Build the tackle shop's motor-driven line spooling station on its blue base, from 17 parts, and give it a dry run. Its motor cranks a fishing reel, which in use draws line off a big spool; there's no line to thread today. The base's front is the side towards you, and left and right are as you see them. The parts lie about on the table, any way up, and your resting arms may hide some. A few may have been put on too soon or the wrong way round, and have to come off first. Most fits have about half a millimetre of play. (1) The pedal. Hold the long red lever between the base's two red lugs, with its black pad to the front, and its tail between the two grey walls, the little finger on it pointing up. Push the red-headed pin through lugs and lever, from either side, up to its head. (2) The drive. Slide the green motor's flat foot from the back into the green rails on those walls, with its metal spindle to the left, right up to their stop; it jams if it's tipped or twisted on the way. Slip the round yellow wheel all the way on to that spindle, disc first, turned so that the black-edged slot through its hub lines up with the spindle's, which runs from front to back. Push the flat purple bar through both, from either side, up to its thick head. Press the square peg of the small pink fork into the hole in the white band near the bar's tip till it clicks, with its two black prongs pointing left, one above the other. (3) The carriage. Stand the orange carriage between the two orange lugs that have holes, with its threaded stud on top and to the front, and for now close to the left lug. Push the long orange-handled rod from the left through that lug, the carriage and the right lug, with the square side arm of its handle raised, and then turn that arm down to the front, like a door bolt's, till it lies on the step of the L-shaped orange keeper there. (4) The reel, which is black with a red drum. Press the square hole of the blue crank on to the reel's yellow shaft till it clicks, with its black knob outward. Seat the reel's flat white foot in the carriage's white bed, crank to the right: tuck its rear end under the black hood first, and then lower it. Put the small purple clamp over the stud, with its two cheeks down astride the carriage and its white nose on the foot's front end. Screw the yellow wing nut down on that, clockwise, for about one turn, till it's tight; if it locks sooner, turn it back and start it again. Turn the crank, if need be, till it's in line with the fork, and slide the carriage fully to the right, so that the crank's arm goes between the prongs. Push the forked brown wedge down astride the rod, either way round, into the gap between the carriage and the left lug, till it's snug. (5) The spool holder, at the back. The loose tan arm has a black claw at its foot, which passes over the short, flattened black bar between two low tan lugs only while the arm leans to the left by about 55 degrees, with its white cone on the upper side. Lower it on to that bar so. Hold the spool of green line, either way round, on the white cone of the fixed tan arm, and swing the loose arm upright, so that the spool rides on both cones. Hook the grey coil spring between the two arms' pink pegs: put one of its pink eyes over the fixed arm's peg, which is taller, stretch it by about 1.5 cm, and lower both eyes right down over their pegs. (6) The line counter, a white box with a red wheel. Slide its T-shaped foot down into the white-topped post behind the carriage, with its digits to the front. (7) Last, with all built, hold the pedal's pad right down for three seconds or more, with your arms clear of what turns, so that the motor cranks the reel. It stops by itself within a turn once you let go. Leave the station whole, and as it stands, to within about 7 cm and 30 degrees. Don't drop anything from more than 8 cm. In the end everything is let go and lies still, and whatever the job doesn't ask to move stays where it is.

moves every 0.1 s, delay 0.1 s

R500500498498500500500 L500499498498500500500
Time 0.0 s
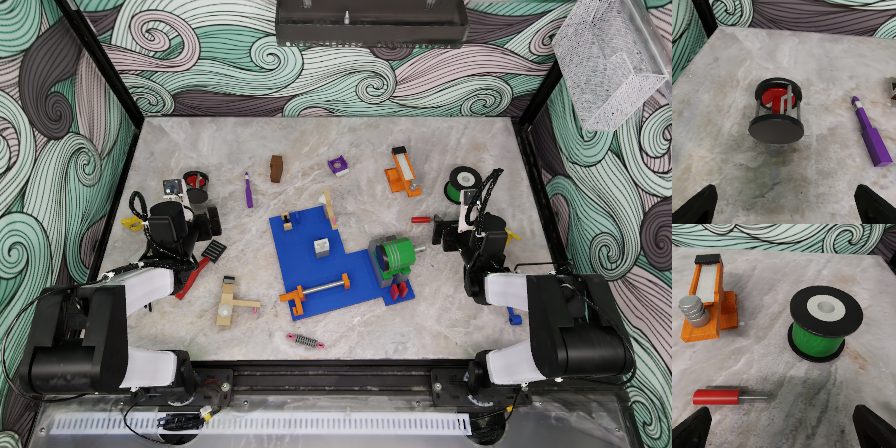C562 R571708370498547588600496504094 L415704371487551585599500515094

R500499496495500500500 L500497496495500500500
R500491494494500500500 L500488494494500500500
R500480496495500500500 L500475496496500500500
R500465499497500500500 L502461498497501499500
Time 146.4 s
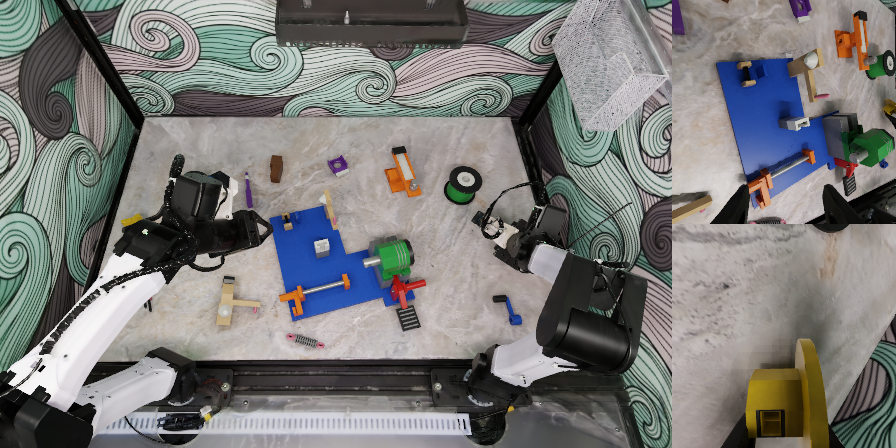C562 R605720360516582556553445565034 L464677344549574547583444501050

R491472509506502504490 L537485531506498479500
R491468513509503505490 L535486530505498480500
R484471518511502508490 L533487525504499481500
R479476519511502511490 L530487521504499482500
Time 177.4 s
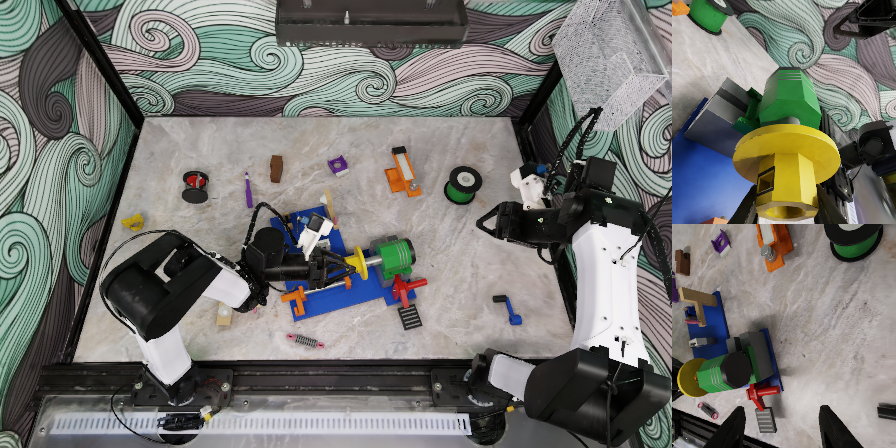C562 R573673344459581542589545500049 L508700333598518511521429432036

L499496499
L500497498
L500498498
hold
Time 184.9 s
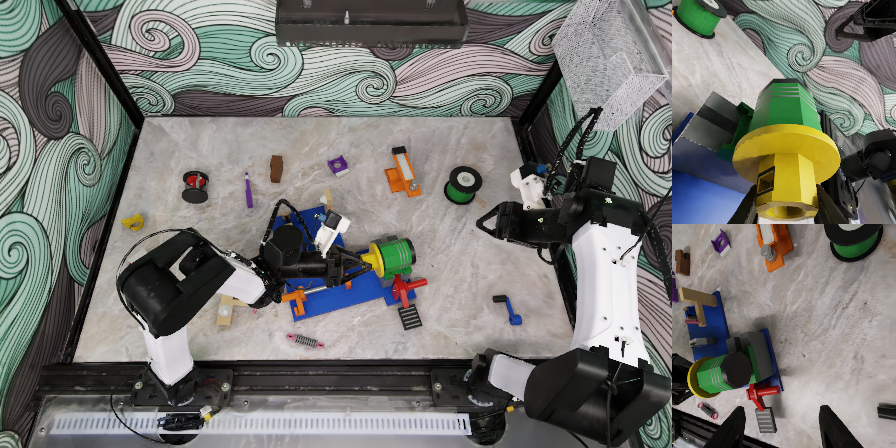C562 R573673344459581542589545500049 L517699335598519511521430431036

L507497503
L506497503
L506498503
L505497503
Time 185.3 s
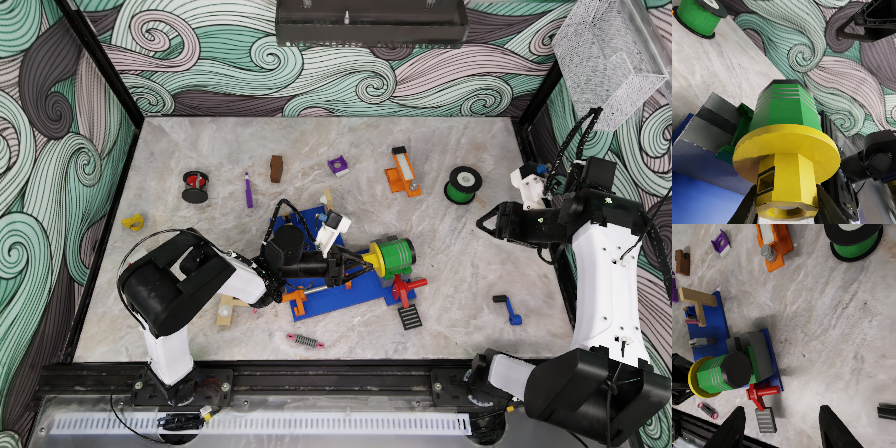C562 R573673344459581542589545500049 L518699335598519511521430432036

L505497503
L504497503
L503498502
L502498502
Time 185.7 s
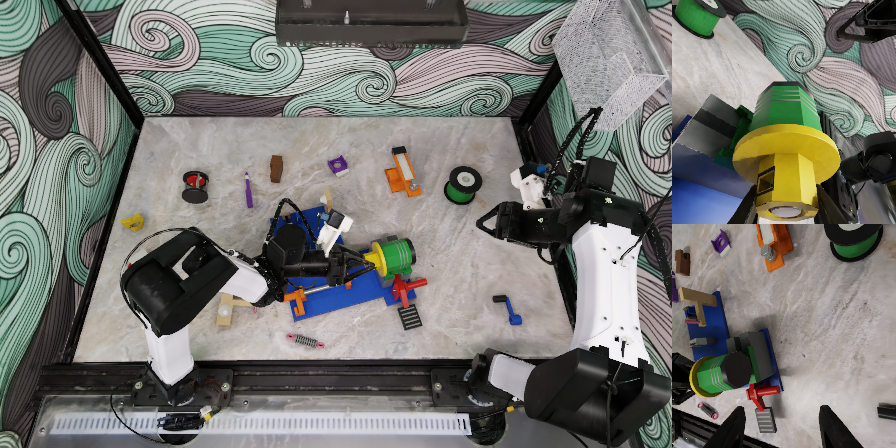C562 R573673344459581542589545500049 L519699335598519511521430432036

L502497502
L501499501501500499516
L500500500500500500516
L500500500501500500515
L498504499
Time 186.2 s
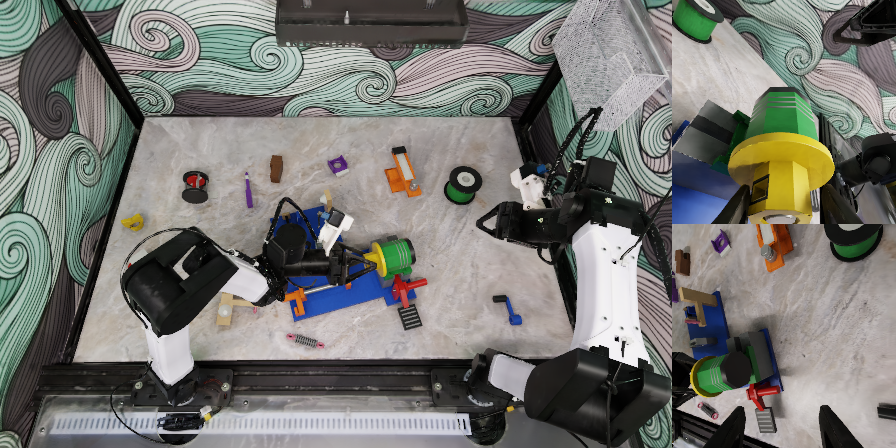C562 R573673344459581542589545500049 L519697336598516511519431430050

L497507498498499502500
L497508498498499502500
L488507497498500503500
L479506496498501503500
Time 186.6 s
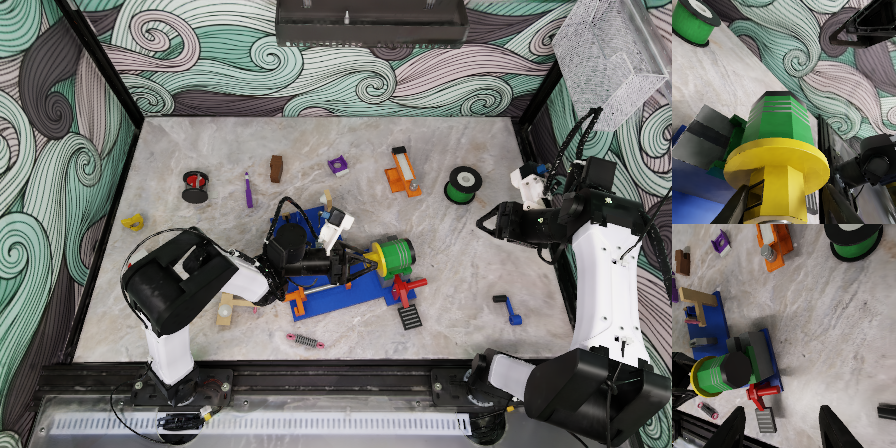C562 R573673344459581542589545500049 L520697335598516511519431430050

L470507498495499506500
L464504503493498508500
L472496513491495511500
L482494518488494513500
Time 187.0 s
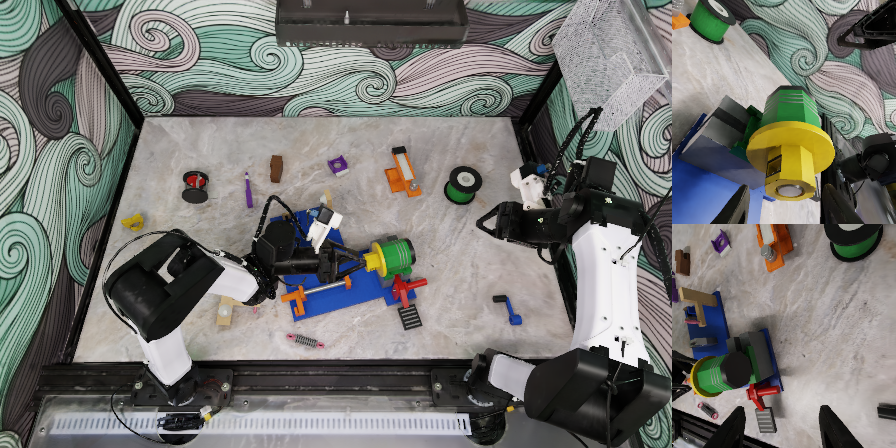C562 R573673344459581542589545500049 L512696338597520514524429433050

L489491522487494514493
L491488526488492514493
L486491530488489516492
L482495532487488517500
